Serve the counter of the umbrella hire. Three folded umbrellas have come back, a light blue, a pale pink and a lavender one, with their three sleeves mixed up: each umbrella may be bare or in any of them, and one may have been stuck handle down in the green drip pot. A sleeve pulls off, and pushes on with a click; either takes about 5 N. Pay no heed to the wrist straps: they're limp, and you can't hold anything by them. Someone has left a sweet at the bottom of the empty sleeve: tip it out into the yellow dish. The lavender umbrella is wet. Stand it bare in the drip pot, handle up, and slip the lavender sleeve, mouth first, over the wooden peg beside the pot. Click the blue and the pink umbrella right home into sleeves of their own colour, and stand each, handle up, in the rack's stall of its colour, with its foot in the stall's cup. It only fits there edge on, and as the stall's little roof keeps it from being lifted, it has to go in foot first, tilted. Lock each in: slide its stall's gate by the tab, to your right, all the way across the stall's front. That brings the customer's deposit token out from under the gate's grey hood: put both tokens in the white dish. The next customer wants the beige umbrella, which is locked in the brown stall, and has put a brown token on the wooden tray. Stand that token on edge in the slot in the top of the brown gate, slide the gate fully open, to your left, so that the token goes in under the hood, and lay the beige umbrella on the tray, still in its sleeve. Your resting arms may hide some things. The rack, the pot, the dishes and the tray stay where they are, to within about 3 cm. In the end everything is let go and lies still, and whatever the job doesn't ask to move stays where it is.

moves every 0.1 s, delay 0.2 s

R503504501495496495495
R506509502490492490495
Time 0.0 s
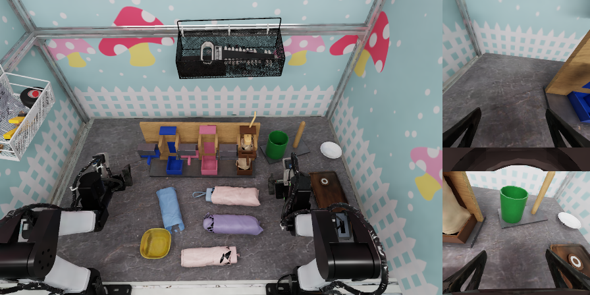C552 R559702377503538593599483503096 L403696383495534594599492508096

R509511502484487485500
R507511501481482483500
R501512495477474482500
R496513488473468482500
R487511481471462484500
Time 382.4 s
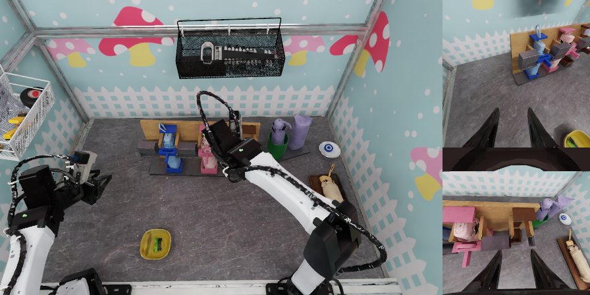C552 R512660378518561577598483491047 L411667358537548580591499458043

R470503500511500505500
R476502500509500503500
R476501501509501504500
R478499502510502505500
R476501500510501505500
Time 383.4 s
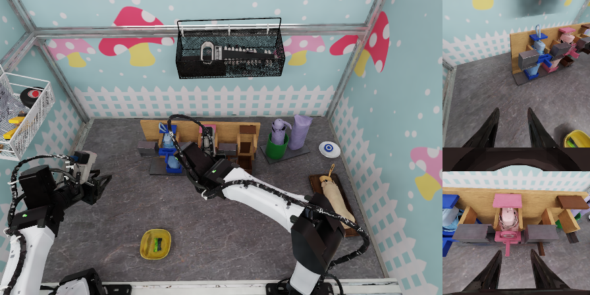C552 R491669376505555584600494498047 L411667358537548580591499458043

R496500505506502501500
R497499505505502501500
R497497505506502501500
R497496505505502501500
R498496504505502500500
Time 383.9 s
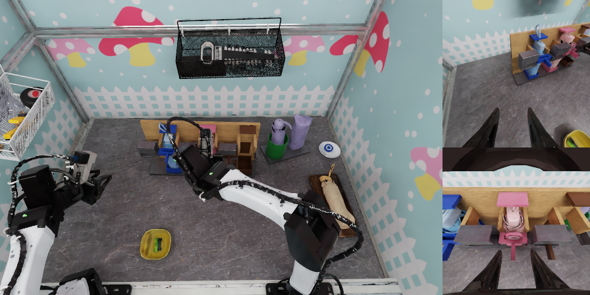C552 R488672377503553585600497498047 L411667358537548580591499458043

R499494503505502500500
R501493502504502500500
R502492501504502499500
R503492501504502499500
R503492501504502499500
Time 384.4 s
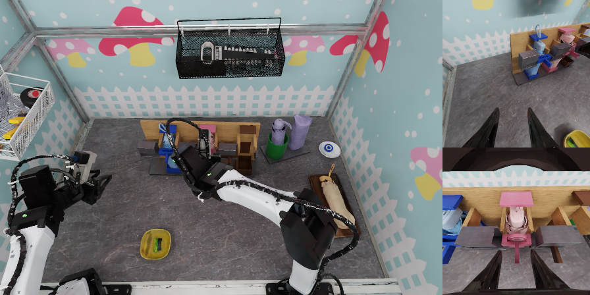C552 R487673378502552585600499498047 L411667358537548580591499458043

R503492501504502499500
R503492500504502499500
R503492500504502499500
R503492500503502499500
R503492501503502499500
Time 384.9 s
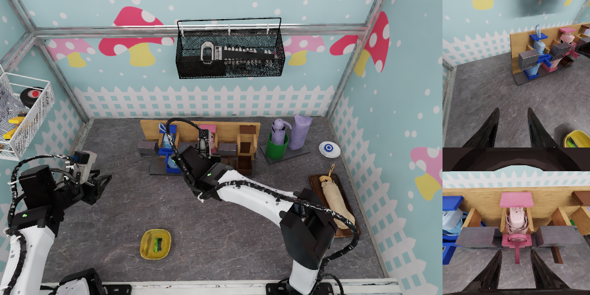C552 R486673378502552586600499498047 L411667358537548580591499458043

R503492501503502499500
R503492501503502499500
R503492501503502499500
R503492501503501499500
R502493500
R501494500
R501494500
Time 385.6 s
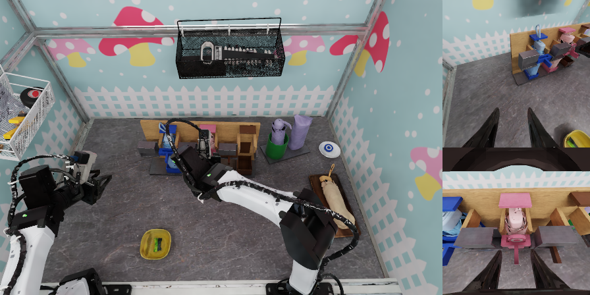C552 R487673379504551586600498497047 L411667358537548580591499458043

R502495500
R502495500
R501495499
R502495499
R502495499
R502495499
R502495499
R502495499
R501499506
R501502512
R501504516
R500508517
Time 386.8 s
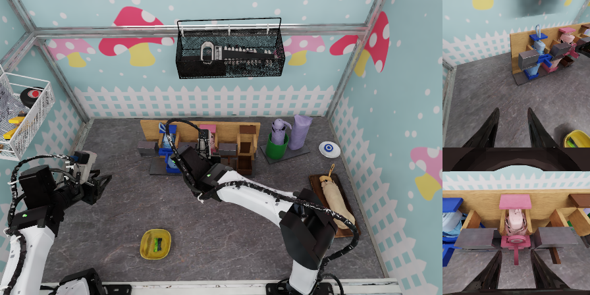C552 R487672379504549587600498497047 L411667358537548580591499458043

R500509515
R498509513
R497508511
R496508511
R497510512
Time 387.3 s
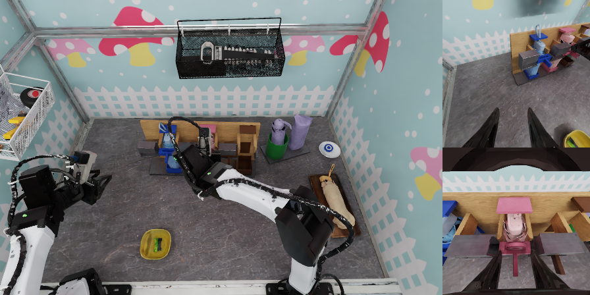C552 R487674382505548588600497496047 L411667358537548580591499458043

R497511512
R497510511
R497508508
R497506506
R497505505
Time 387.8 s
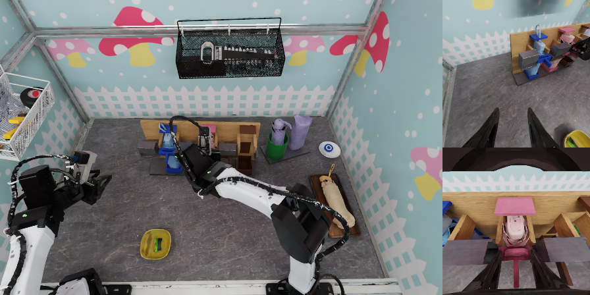C552 R487676385505548588600497496047 L411667358537548580591499458043

R498505505
R498505505
R498505504
R498503503
R498503503
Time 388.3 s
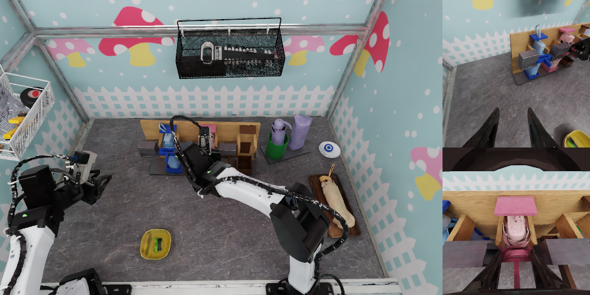C552 R487676385504548587600497497047 L411667358537548580591499458043

R498503503
R498503503
R498503503
R498503503
R498503503
R498503503
R498503503
R499502503
R499502502
R500502501
R500502501
hold
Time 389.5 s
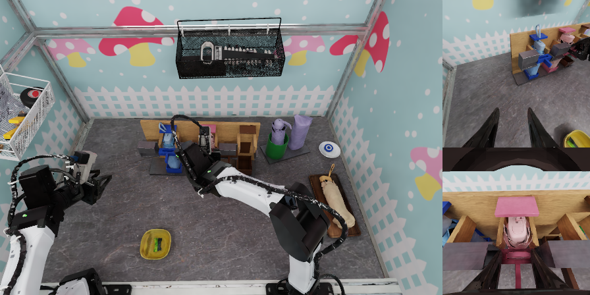C552 R487677386503548588600499497047 L411667358537548580591499458043

hold
R500502500
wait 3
R500502500500499499460
R500502500500499499460
R501502500499500499466
R501502500499500499466
R500502499500500500466
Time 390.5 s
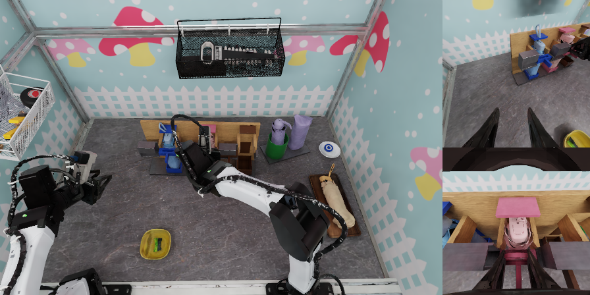C552 R486677386503548588600499498035 L411667358537548580591499458043

R501490499
R502479500
R502468500
R503459500500501500490
R504454495505501500490
R506453488508501499490
